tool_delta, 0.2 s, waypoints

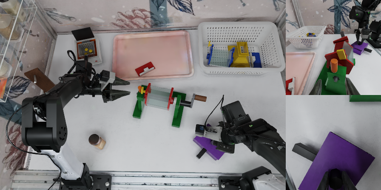R 206 846 170, -30 95 7, 24 0 97, 21. L -125 744 357, 99 13 0, 1 0 -100, 37. Camera 905, -8 91 40, 100 8 0

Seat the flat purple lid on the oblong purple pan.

R499500504500500500479 L500500500500500500499
